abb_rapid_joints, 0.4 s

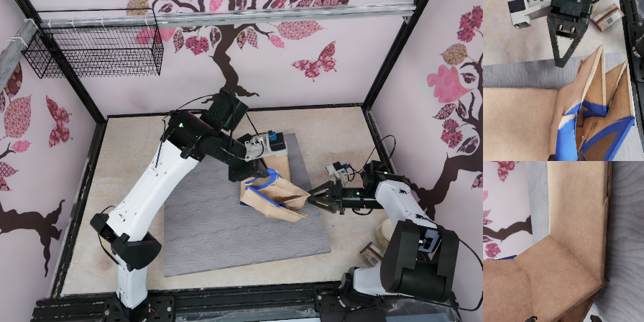R joints -15 83 48 -59 -68 -7, 251 -213 164, 24 90 -37, -4 -37 -93, 34. L joints -43 114 139 -84 31 40, 251 -64 333, -3 -68 -74, -100 4 0, 12. Camera -97 3 922, 54 -2 -84, -6 -100 -1
T_ROB_R: MoveAbsJ [-15.3,82.9,48.4,-59.4,-68.3,-6.6], vmax, fine, tool0;
T_ROB_R: g_MoveTo 34.4;
T_ROB_L: MoveAbsJ [-43.3,114.4,139.0,-83.5,30.6,40.2], vmax, fine, tool0;
T_ROB_L: g_MoveTo 11.7;

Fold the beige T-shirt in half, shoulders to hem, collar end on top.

T_ROB_R: g_MoveTo 35.6;
T_ROB_L: MoveAbsJ [-34.0,125.2,147.0,-85.8,45.7,42.1], vmax, fine, tool0;
T_ROB_L: g_MoveTo 0.0;
